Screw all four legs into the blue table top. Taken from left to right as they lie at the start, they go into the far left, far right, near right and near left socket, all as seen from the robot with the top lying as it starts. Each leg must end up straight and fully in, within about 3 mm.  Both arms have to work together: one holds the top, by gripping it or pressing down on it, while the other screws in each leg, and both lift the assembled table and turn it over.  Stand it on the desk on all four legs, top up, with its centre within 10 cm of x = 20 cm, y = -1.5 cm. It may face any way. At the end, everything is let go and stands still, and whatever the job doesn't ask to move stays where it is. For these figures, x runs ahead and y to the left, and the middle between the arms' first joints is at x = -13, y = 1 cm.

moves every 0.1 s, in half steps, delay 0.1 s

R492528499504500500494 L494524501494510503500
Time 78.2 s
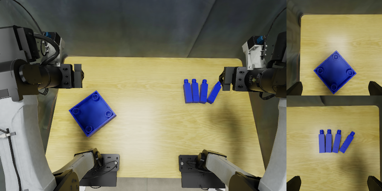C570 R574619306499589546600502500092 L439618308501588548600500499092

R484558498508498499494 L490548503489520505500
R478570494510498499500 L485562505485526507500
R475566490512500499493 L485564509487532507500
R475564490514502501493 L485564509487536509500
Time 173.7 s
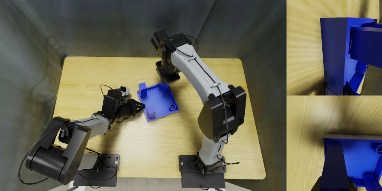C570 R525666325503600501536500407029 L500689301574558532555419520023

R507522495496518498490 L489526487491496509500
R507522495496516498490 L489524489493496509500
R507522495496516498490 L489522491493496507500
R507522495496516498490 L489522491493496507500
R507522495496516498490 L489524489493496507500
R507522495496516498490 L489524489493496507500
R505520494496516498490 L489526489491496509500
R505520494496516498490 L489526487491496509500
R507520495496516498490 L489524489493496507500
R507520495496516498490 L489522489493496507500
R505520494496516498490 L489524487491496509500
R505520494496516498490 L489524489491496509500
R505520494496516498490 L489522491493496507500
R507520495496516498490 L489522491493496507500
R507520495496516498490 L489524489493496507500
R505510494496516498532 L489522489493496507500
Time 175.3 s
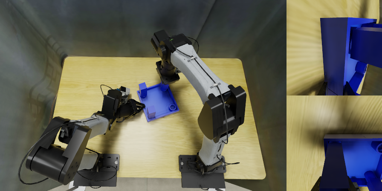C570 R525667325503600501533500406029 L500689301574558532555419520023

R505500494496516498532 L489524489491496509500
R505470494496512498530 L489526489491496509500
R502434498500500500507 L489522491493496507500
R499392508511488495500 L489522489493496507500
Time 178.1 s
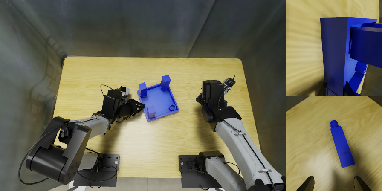C570 R578673309539575553577505436056 L500689301574558532555419520023

R507516493499478490500 L489526487491496509500
R503510494501480490500 L489522491493496507500
R502508496499482492500 L489524491493496507500
R502506498499482492500 L489524489493496507500
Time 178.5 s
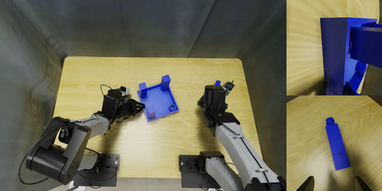C570 R580677308540573555580502440056 L500689301574558532555419520023

R502506498501482494500 L489524489491496509500
R502508496501482494500 L489526487491496509500
R498504498499484494500 L489522491493496507500
R494496501499484494500 L489522491493496507500
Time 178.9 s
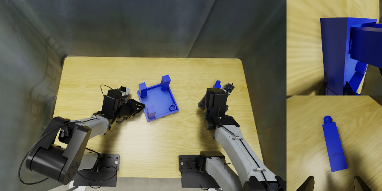C570 R582679307540573556581501441056 L500689301574558532555419520023

R494492503500486496500 L489524489493496507500
R494492503500486496500 L489524489493496507500
R494492503500488496500 L489526489491496509500
R494492501500488496500 L489526487491496509500
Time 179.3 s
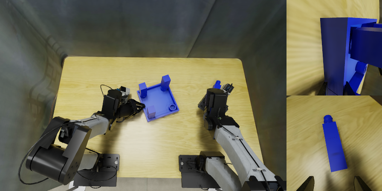C570 R582680307539572557582501442056 L500689301574558532555419520023

R494492501500488496500 L489524489493496507500
R494492501500488496500 L489524489493496507500
R494490503500488496500 L489524489491496509500
R494490503500488496500 L489526487491496509500
R496492504500490498500 L489522491493496507500
R496494504500490498500 L489524491493496507500
R496494504500490498500 L489524489493496507500
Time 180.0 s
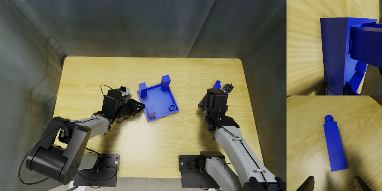C570 R582680307539572557582500443056 L500689301574558532555419520023

R496494502500492498500 L489524489491496509500
R496494502500492498500 L489526487491496509500
R496494502500492498500 L489522491493496507500
R510500503502476496500 L489524489493496507500
R522508504505462494500 L489524489493496507500
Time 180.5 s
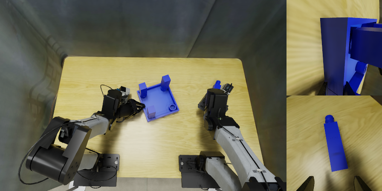C570 R582679307538572558583501444056 L500689301574558532555419520023

R519520510501460494500 L489524489491496509500
R500530518496460496500 L489526487491496509500
R492536525494468497500 L489522491493496507500
R492542521492476497500 L489522491493496507500
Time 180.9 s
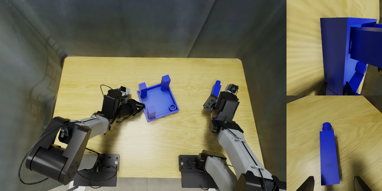C570 R587682309533568565588502452056 L500689301574558532555419520023

R496540522494482497500 L489524489493496507500
R500540520494486497500 L489524489493496507500
R499530514494488497500 L489524489491496509500
R495520506494490499500 L489526487491496509500
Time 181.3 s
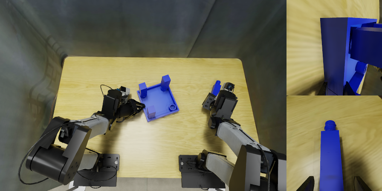C570 R588688313531569565590501456056 L500689301574558532555419520023

R495506508498490498500 L489522491493496507500
R497502510500492498500 L489524491493496507500
R497502508498492498500 L489524489493496507500
R497500506498492498500 L489524489491496509500
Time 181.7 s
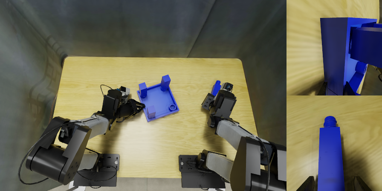C570 R588690314530570564590501457056 L500689301574558532555419520023

R497496506500492498460 L489526487491496509500
R497496508500490498460 L489522491493496507500
R495496506500490498467 L489522491493496507500
R495496508500490498472 L489524489493496507500
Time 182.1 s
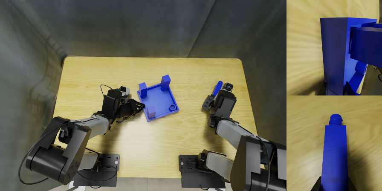C570 R588691314530571564590501456029 L500689301574558532555419520023

R495496508500492496472 L489524489493496507500
R495496508500492496472 L489526489491496509500
R487458505491498509490 L489526487491496509500
R480418502482504520490 L489524489493496507500
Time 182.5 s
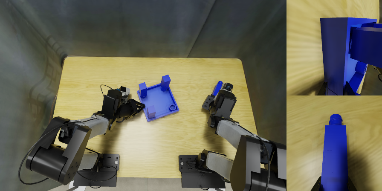C570 R588691313530572563590501456029 L500689301574558532555419520023

R467398507485512529490 L489524491493496507500
R460392522495516532490 L489524489491496509500
R451396529497518534490 L489526487491496509500
R447402525495520536490 L489522491493496507500
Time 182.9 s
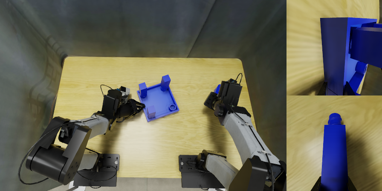C570 R584682308523587544586504448029 L500689301574558532555419520023

R444406523494522538490 L489524489493496507500
R442414519492524539490 L489524489493496507500
R440422516488524541490 L489524489491496509500
R438424514488524541490 L489526487491496509500
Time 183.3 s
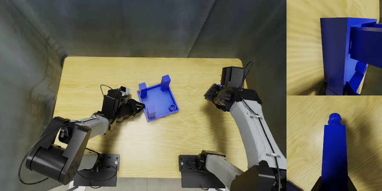C570 R577670307511595530576511436029 L500689301574558532555419520023

R436426514488522541490 L489522491493496507500
R433428512486522541490 L489524489493496507500
R431434509486522543490 L489524489493496507500
R429440509486522543490 L489524489491496509500
